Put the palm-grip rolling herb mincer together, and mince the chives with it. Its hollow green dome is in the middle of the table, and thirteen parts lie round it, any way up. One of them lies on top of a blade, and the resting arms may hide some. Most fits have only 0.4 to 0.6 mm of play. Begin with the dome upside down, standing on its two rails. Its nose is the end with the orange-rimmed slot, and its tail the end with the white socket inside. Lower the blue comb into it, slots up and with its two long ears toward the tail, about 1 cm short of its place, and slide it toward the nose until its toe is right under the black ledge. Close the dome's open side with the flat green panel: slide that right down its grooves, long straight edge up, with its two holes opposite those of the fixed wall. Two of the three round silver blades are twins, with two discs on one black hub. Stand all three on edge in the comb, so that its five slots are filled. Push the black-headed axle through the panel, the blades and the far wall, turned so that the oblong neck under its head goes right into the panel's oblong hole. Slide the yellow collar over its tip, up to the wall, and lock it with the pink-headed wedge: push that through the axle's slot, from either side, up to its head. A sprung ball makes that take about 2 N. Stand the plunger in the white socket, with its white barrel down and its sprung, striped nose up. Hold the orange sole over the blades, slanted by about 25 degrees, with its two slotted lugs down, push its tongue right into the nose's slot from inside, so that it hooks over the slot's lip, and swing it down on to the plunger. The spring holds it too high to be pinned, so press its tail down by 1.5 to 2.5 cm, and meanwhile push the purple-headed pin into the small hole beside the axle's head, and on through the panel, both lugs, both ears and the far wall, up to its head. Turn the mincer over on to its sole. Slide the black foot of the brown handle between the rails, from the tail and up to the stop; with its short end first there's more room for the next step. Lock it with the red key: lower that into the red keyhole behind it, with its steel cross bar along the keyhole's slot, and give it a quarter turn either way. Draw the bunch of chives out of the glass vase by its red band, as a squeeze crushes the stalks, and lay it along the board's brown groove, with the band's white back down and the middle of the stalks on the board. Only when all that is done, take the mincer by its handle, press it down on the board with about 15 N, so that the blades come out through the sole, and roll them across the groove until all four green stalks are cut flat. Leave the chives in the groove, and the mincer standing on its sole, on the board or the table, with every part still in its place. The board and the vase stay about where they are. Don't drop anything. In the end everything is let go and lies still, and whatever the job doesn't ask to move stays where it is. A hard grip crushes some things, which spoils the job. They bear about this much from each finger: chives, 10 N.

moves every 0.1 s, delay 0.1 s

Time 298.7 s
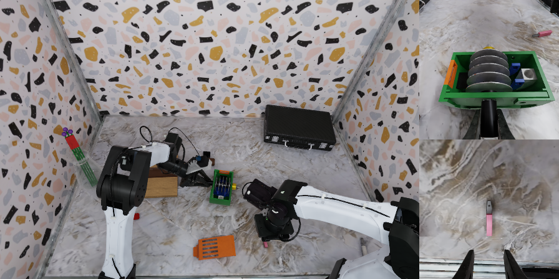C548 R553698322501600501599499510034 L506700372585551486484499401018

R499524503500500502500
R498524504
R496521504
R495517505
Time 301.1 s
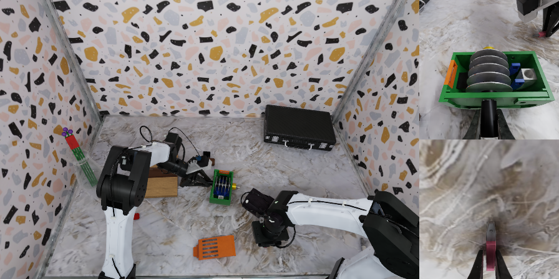C548 R552710323499600502599500511011 L506700372585551486484499401018

R501500500500500500492
R500500500500500500492
R500500500500500500492
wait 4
R501488500
R501476500
R491461510500503500492
R478449523501506501492
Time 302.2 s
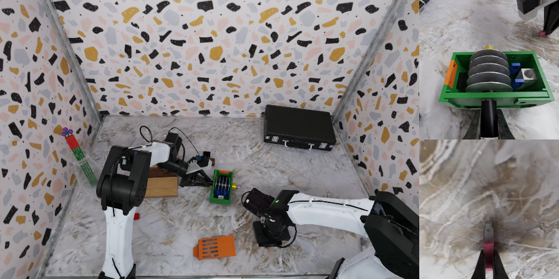C548 R553707323501600500599499511008 L506700372585551486484499401018

R461457541502510501492
R456474550499513499492
R458494553497516496492
R459502555497517497492
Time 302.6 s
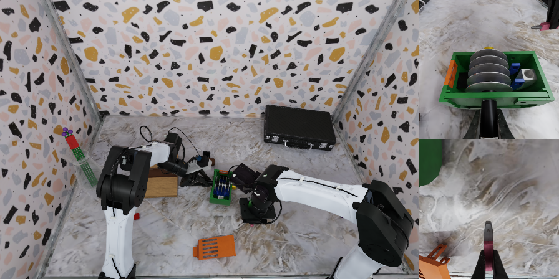C548 R539697337498600503600502503008 L506700372585551486484499401018

R467502545498515498492
R475501535499512499492
R489499516499508499492
R497497505499505498492
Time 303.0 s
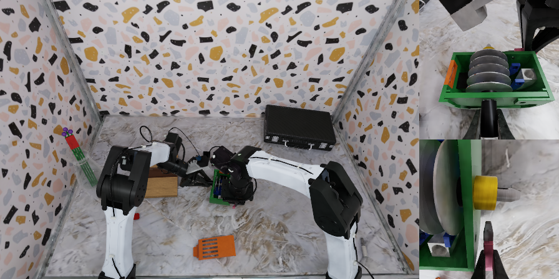C548 R528700353499600502600501490008 L506700372585551486484499401018

R499496500499504499492
R498495500
R497496501
R497496502
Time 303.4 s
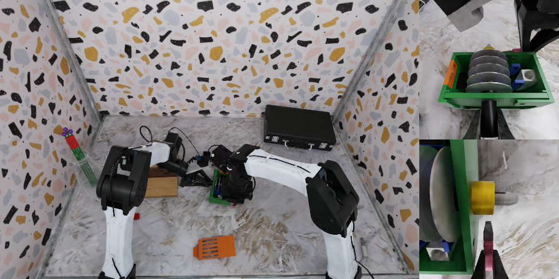C548 R528699353500600501599500487008 L506700372585551486484499401018

R497497501
hold
hold
hold
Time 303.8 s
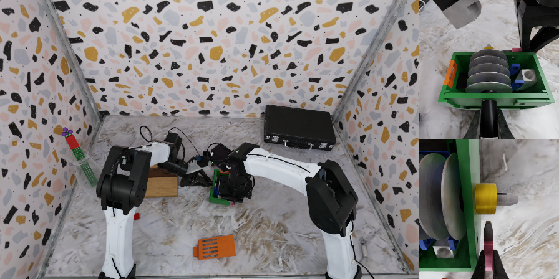C548 R527698353500600501599500486008 L506700372585551486484499401018

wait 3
R500501503
R501502506
R502502508
R503503509499500500492
